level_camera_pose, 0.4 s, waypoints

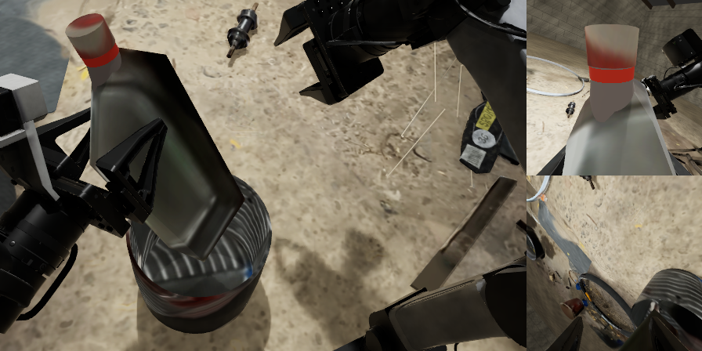R 97 399 399, -40 84 36, 55 53 -65, 62. L -76 357 260, 46 -10 88, 80 -38 -46, 72. Camera 717, 12 85 51, 99 -14 0
R524600350460584536555553435062 L481589315546490588580462454072

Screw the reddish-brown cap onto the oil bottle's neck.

L486611314547490588579461453030
